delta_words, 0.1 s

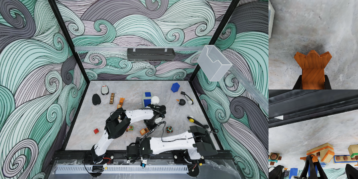R 88 786 210, 13 87 47, -96 0 27, 95. L 123 833 333, 0 100 0, 51 0 -86, 29. Camera 869, 0 75 66, 100 0 0

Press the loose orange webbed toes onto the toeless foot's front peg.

R right 0 tipaway 0 close 1 L left 2 down 10 near 1 tipnear 1 tipleft 1 close 29
